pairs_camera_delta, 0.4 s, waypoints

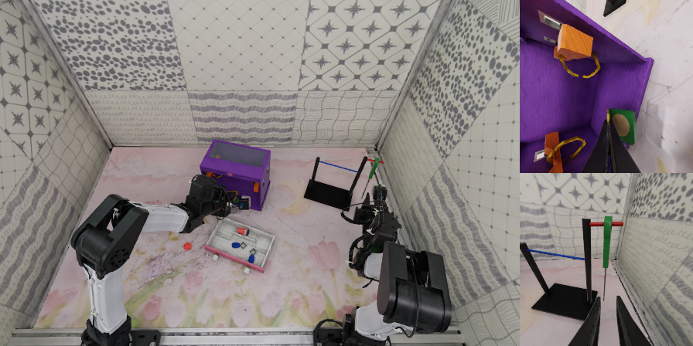R 347 76 871, 24 -68 70, 97 12 -22, 21. L -97 76 982, 49 -20 85, 4 98 20, 2. Camera 884, 1 -63 -78

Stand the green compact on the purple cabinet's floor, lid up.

R: position x=+0 y=+0 z=+0 rotation rx=+0.0 ry=+0.0 rz=-0.1 grip=+1 | L: position x=+11 y=-13 z=+20 rotation rx=-0.1 ry=+0.6 rz=+0.0 grip=-2
